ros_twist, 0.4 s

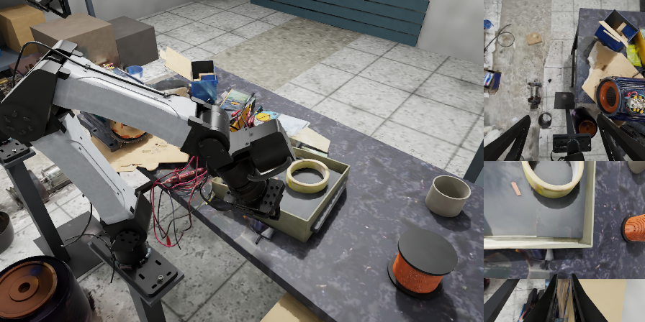R 208 -486 92, 41 -20 -89, 10 -96 26, 22. L 279 341 293, 45 -2 -89, -1 -100 2, 95. Camera -205 -760 635, 59 50 -64, 64 -76 0

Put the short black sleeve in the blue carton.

right_twist: {linear: {x: -0.006, y: 0.007, z: -0.050}, angular: {x: 0.16, y: 0.14, z: 0.00}}
right_gripper: {position: 0.022}
left_twist: {linear: {x: 0.000, y: 0.000, z: 0.000}, angular: {x: 0.00, y: 0.00, z: 0.00}}
left_gripper: {position: 0.095}
